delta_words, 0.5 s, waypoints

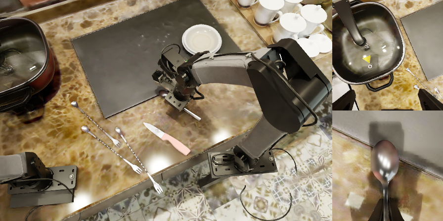R 44 699 340, -12 99 10, 62 -1 79, 10. L -441 398 347, -5 89 45, 100 2 7, 92. Camera 713, 0 91 40, 100 0 0

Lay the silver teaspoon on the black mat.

R right 1 up 39 away 6 tipnear 1 close 10 L right 0
